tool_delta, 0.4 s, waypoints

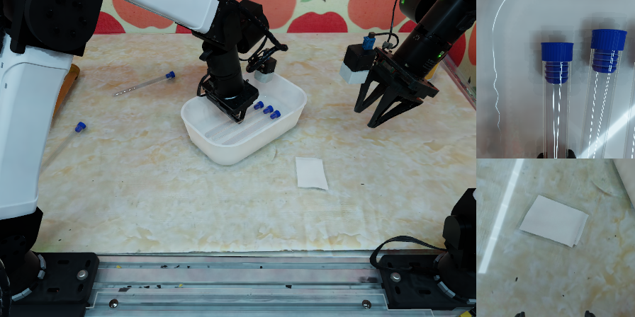R 217 359 433, -44 88 -14, -30 0 95, 38. L -2 466 551, 15 97 18, 66 4 -75, 12. Camera 483, 0 74 68, 100 0 0

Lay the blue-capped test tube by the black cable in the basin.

R500500500500500500501 L502502499499501501510
